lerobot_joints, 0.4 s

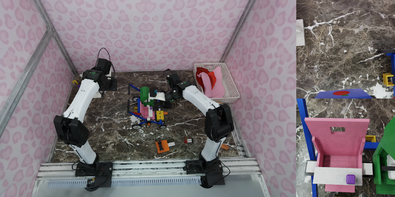R joints 23 102 82 -50 -41 -61, 318 -44 168, -3 70 -71, 100 4 0, 28. L joints -14 98 101 -65 -6 -12, 405 220 241, 47 -2 -88, -1 -100 2, 53. Camera -178 11 986, 55 -1 -83, -2 -100 0
{"right_j1.pos": 23.4, "right_j2.pos": 102.1, "right_j3.pos": 82.3, "right_j4.pos": -50.2, "right_j5.pos": -40.6, "right_j6.pos": -61.4, "right_grip.pos": 29, "left_j1.pos": -14.1, "left_j2.pos": 98.0, "left_j3.pos": 100.6, "left_j4.pos": -64.5, "left_j5.pos": -5.6, "left_j6.pos": -12.3, "left_grip.pos": 55}

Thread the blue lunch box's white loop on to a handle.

{"right_j1.pos": 23.4, "right_j2.pos": 102.1, "right_j3.pos": 82.3, "right_j4.pos": -50.2, "right_j5.pos": -40.6, "right_j6.pos": -61.4, "right_grip.pos": 30, "left_j1.pos": -26.5, "left_j2.pos": 97.8, "left_j3.pos": 106.9, "left_j4.pos": -71.7, "left_j5.pos": -13.9, "left_j6.pos": -25.2, "left_grip.pos": 13}
